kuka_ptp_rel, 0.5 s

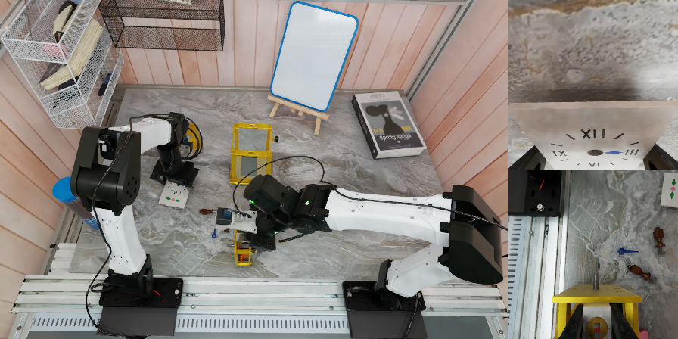R joints 67 86 57 -28 -13 -19, 107 57 131, -2 59 -81, 100 1 -1, 20. L joints -8 110 70 -55 0 4, 310 259 20, -9 2 -100, -22 -98 0, 80. Camera -151 41 839, 54 -2 -84, 1 -100 2

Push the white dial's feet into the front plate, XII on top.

R: PTP_REL {A1 -7.29, A2 -1.46, A3 5.22, A4 -9.95, A5 -5.87, A6 -9.51}
R: GRIP(0.0)
L: PTP_REL {A1 -5.13, A2 -30.98, A3 -16.54, A4 8.69, A5 13.89, A6 4.85}
L: GRIP(38.6)
